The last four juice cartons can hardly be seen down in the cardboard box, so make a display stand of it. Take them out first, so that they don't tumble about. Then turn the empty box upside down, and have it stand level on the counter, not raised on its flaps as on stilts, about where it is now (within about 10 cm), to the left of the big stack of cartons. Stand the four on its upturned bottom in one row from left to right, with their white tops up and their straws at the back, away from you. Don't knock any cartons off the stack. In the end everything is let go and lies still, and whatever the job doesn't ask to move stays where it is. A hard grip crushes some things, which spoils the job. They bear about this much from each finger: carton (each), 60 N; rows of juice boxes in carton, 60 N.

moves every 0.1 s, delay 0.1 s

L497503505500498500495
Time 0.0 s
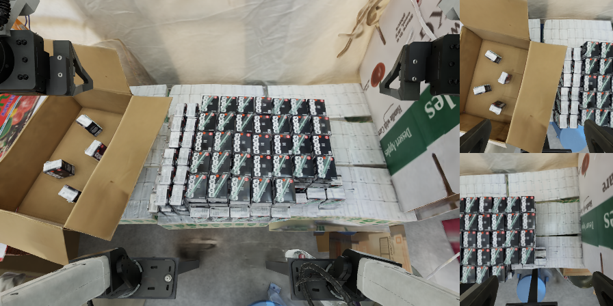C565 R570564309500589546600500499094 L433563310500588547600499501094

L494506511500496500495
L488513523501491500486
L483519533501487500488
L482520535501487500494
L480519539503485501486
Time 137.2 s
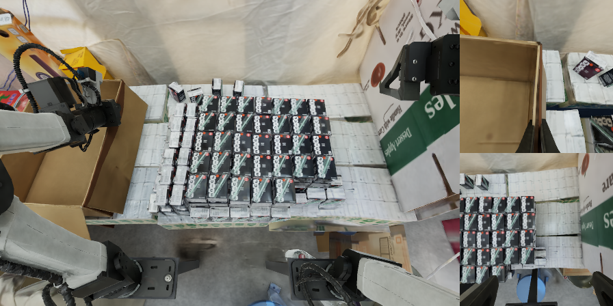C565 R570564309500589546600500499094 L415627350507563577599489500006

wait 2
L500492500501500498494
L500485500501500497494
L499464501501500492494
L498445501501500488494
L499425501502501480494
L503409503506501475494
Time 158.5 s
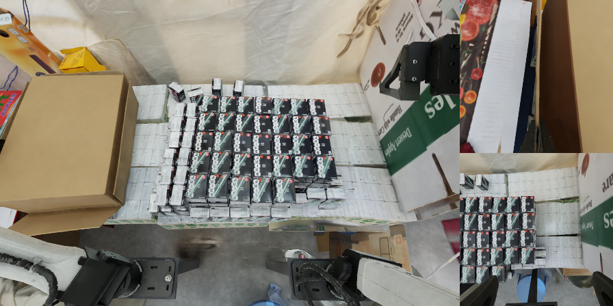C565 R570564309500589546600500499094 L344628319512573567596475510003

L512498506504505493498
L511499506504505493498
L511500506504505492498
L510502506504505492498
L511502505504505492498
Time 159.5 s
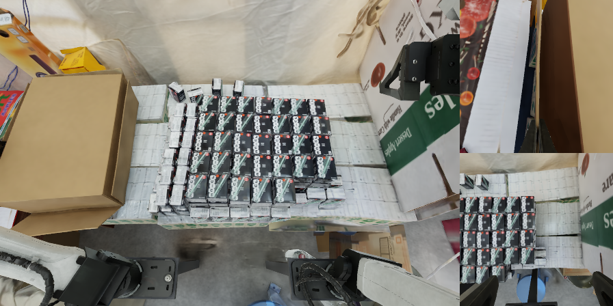C565 R570564309500589546600500499094 L343630319515571569595471509003

L512498504502504495498
L512498503502503495497
L511498503502503496498
L509497503501502496498
L506497503501501497498
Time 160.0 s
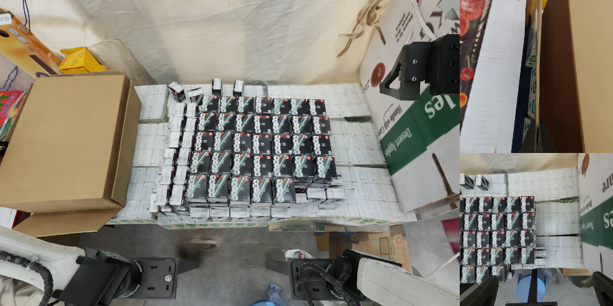C565 R570564309500589546600500499094 L345631319519570568595469505003

L503496503
L501496502
L499497502
L497496501
L497497501
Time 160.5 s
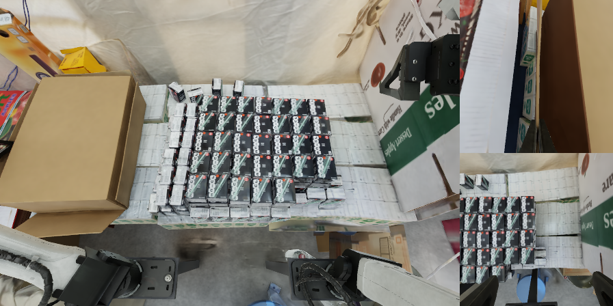C565 R570564309500589546600500499094 L347631320522570568594466504003

L497497501
L497497501
L497497501
L497497501
L497497501
L497497501
L497497501
L497497501
L498497501
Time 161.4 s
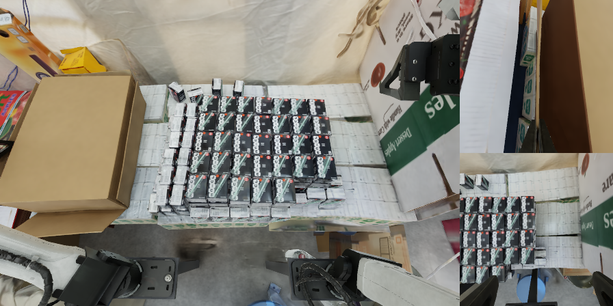C565 R570564309500589546600500499094 L347631320522570568594466505003

L498497501
L496498500501500501522
L493499500501500501522
L491494500500500502516
L490492498498500502500
L490484495496500501500
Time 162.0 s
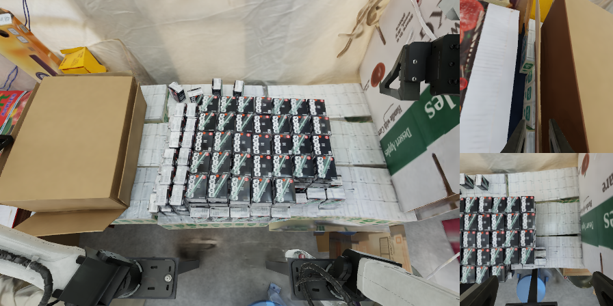C565 R570564309500589546600500499094 L344625323520566573595468503024

L491478492494500499500
L499468490493499498510
L509463488491499496510
L525475493489496495512
L534479500489494498507
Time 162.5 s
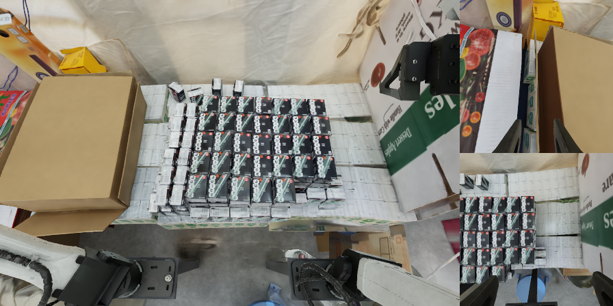C565 R570564309500589546600500499094 L342610324519564574595469503035

L540483504488492502500
L538485513489491508500
L531490516489489512500
L525497515489486513500
L508502508490487512500
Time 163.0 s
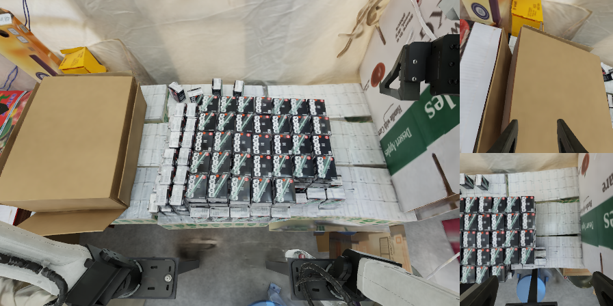C565 R570564309500589546600500499094 L364603330519570569593464511040

L505502508491486513507
L508502510491485514507
L517502510490484514500
L509496509492488514500
L507493510493487515500
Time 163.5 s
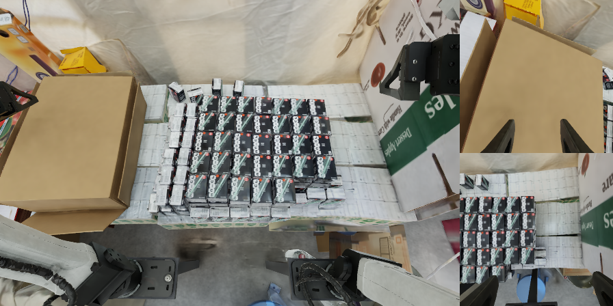C565 R570564309500589546600500499094 L377605338511575565593468521046

L506496509493484516500
L514499509491482516500
L508497507493486514500
L506494509494485515508
L504495507494482516508
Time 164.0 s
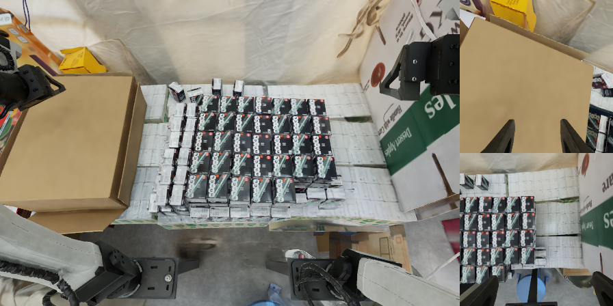C565 R570564309500589546600500499094 L388604345502579561592475530050

L511495509493481517500
L506494506495485515500
L504492507496484515500
L502491506496482516500
L508490511495481517500
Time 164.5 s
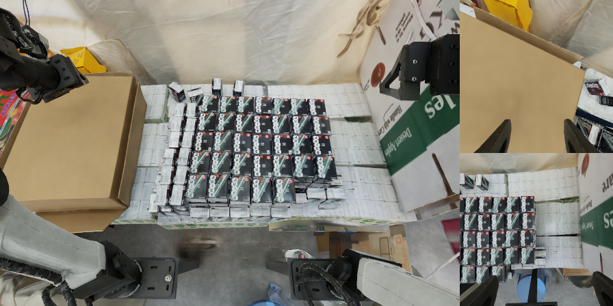C565 R570564309500589546600500499094 L399606350491584554589482542054

L504489509497485516500
L503489510497485515505
L501495509495483514505
L507497513494482514500
L503503509494485513500
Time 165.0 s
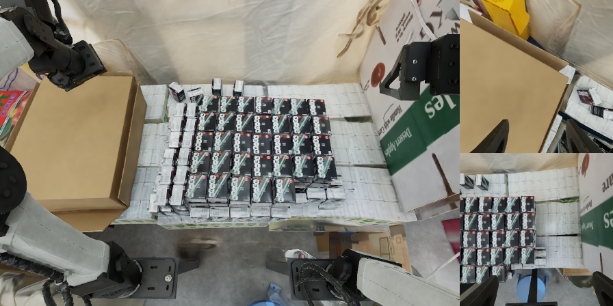C565 R570564309500589546600500499094 L412601359483583553586487549058

L505508506494485511500
L504509506494484511500
L508507513495484511500
L504505509496487512500
L506507508496488511500
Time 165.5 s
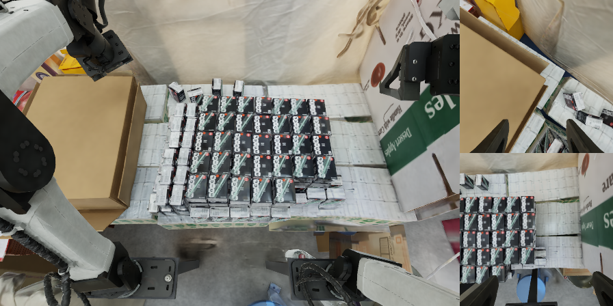C565 R570564309500589546600500499094 L425603366480585549582487556058

L505507508496487511500
L510506515497486511500
L503507509497488511500
L506508508496488511500
L506508508496487511500
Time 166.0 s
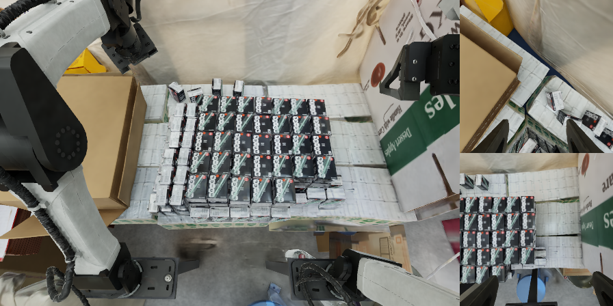C565 R570564309500589546600500499094 L437605372479586546578486561058

L510508515497487512500
L503509507497489512500
L505515505495489512500
L503518506495488513500
L507520513496487513500
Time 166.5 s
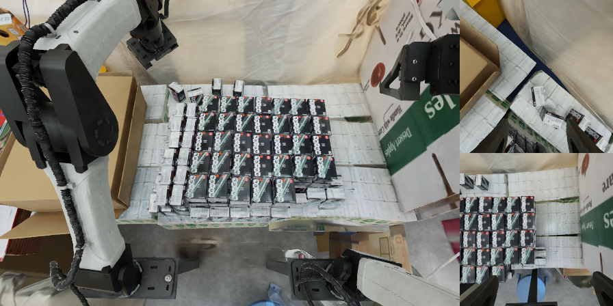C565 R570564309500589546600500499094 L447607379478587545573484567058

L501534506493488513500
L495542498490489514500
L485543492489490515500
L480534493492491515500
L477526494495493515500
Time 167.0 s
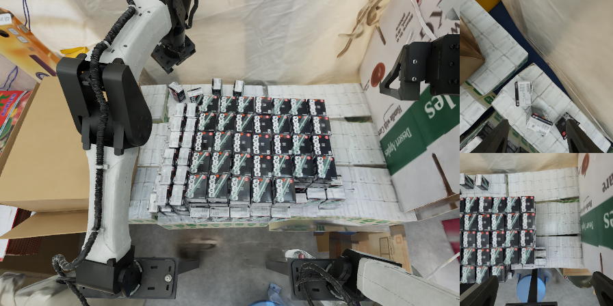C565 R570564309500589546600500499094 L455621382476590536568489573058

L476520496497494515500
L476520497497495515500
L477523497497496515500
L477525497497496515500
L477525497497496515500
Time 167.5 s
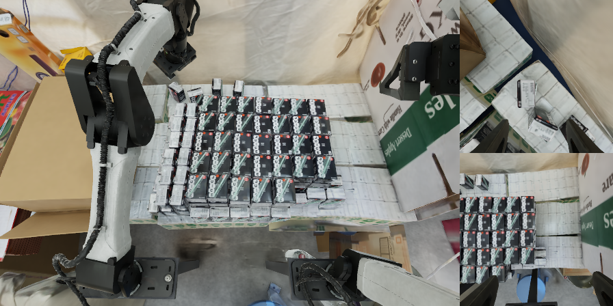C565 R570564309500589546600500499094 L455624382475591533566491574058

L477523498498497515500
L478522499498497515500
L478522498498497515500
L478516500499497515500
L477514499499497515500
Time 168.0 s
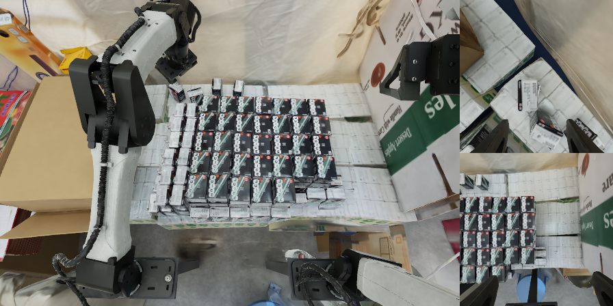C565 R570564309500589546600500499094 L455628382475591533566491575058

L477513498499497515500
L477513498498497515500
L477512497498497515500
L477510498499497515500
L479508498499497514500
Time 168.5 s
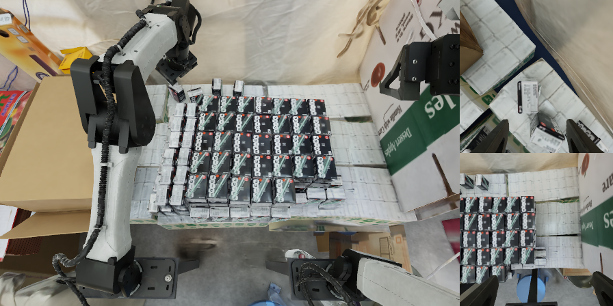C565 R570564309500589546600500499094 L454630382473591532566493575058

L482505498499497513500
L485501500500498511500
L487497500501498509500
L490493501501499506500
L494493501501500504500
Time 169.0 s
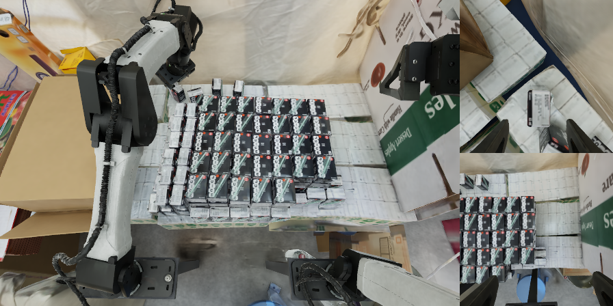C565 R570564309500589546600500499094 L450633381464588530564500577058

L497494500
L499496500
L500496500
L501497500
L501497500
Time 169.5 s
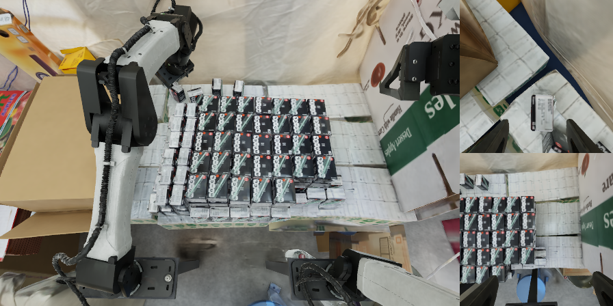C565 R570564309500589546600500499094 L449633381462587530564502576058

L501497500
L501497500
L501497500
L502496501
L502496501
L501495501
L501495501
L501496501
L504496502501499499500
L505496503501498498500
L507496504501497498500
L508499503499496498500
L507511498496496498500
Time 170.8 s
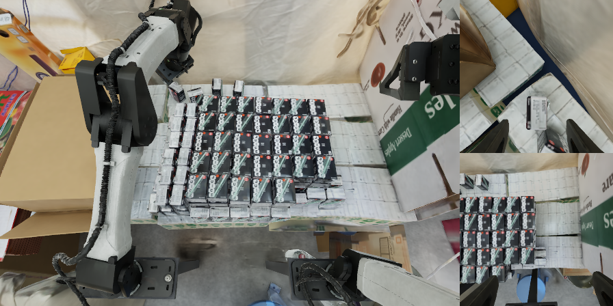C565 R570564309500589546600500499094 L449626384463586535563496577058

L505526492493497499500
L503537487490498500500
L502538488491499500500
L502546489492499500500
L502553491492499500500
